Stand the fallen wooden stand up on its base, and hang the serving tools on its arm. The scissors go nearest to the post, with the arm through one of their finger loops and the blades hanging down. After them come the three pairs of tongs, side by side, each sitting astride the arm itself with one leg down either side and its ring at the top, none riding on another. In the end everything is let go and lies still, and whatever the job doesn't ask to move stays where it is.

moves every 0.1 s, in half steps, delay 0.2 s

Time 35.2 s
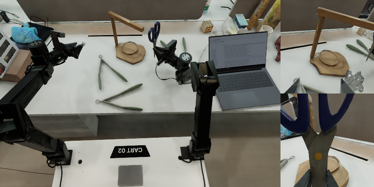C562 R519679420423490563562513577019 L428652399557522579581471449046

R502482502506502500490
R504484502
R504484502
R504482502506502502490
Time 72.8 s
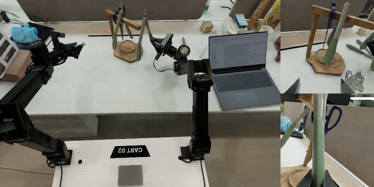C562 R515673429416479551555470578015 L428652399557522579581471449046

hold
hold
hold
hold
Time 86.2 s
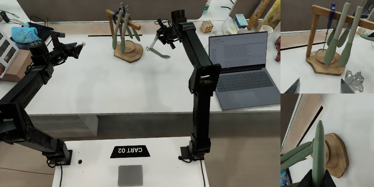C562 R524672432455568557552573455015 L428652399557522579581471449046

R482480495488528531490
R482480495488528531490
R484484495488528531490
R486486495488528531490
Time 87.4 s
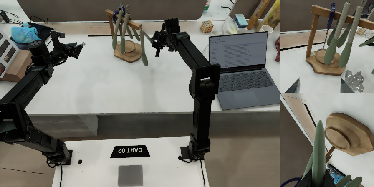C562 R516677428452563560475556421015 L428652399557522579581471449046

R504508506484530529490
R506512506484530529490
R495484514489524523490
R485448523493516518490
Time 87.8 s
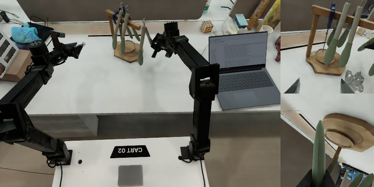C562 R516681428452563561452539422015 L428652399557522579581471449046

R485452517499508510490
R494482504
hold
hold
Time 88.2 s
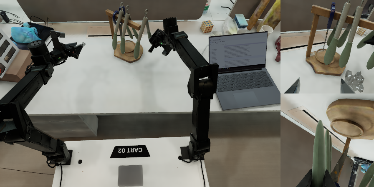C562 R514675431452561563441531425015 L428652399557522579581471449046

R502496502
R502496502
R502496502
R500496502
R500496502
hold
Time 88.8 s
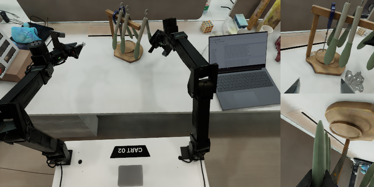C562 R514676430453562563441531425015 L428652399557522579581471449046

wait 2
R483498513
R464498528500496500490
R452504533
R454512527
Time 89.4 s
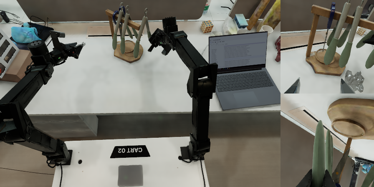C562 R514675432453561564441531426015 L428652399557522579581471449046

R467512520
R475514515
R481516513
R483518511498500500490
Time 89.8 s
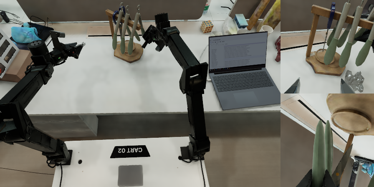C562 R505675438451561563442532425015 L428652399557522579581471449046

R486516507
R490514503
R492516502
R494518504
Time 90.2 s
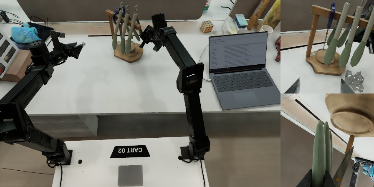C562 R502678441451561563442531425015 L428652399557522579581471449046

R494522504
R494518502
R496510500
R496504500
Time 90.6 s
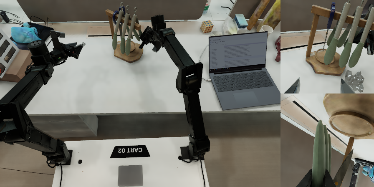C562 R501680441451561563442531425015 L428652399557522579581471449046

R496504500
R498504500
R498504500
R498502500
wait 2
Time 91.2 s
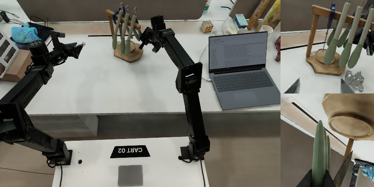C562 R501681441451561562442531424015 L428652399557522579581471449046

hold
hold
R500500500500500500532
R500500500500500500532
R500502500500500500524
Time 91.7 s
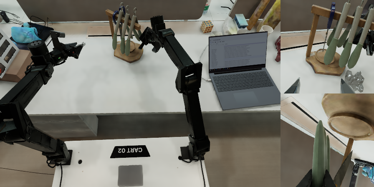C562 R501681441451561562442531424015 L428652399557522579581471449046

R500502498500500500506
hold
hold
hold
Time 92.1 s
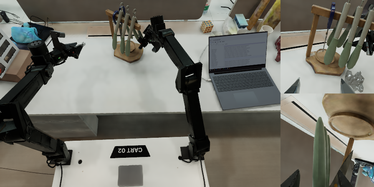C562 R501681442451561563442531425045 L428652399557522579581471449046

R513482483
R528466466
R528436458
R525422455506498504500
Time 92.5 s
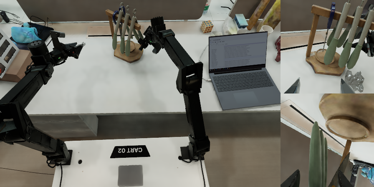C562 R502681439451562561442530424045 L428652399557522579581471449046

R517416447
R508412438
R500408434500498504500
R496410432502498506500
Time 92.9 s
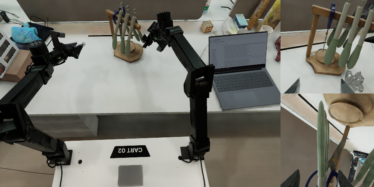C562 R506665430450559563442531425045 L428652399557522579581471449046

R489410441506496508500
R483406449511492511500
R488442469508494506500
R495480488
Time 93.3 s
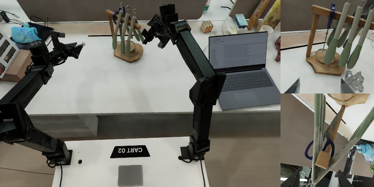C562 R505647420447555565442532425045 L428652399557522579581471449046

R500506498
R500508500
R500508500
R500508500
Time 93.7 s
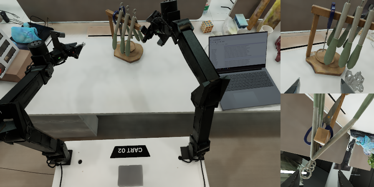C562 R504639416444550566443534425045 L428652399557522579581471449046

R500506502
R500506502
R500504500
hold
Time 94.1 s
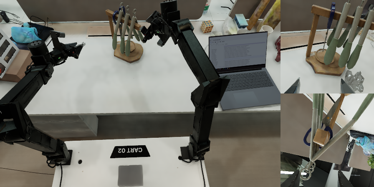C562 R504640416444551565443533425045 L428652399557522579581471449046

hold
hold
hold
hold
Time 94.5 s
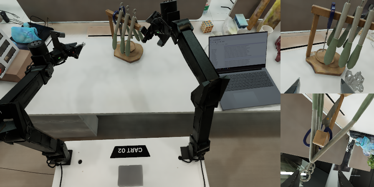C562 R504640416444551565443533425045 L428652399557522579581471449046

hold
hold
hold
hold
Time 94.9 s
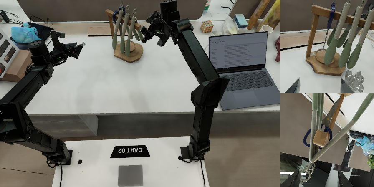C562 R504640416444551565443533425045 L428652399557522579581471449046

hold
hold
hold
hold
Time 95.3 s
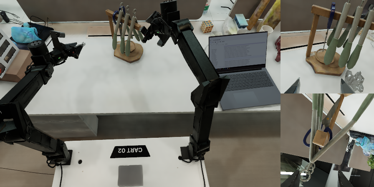C562 R504640416444551565443533425045 L428652399557522579581471449046

done
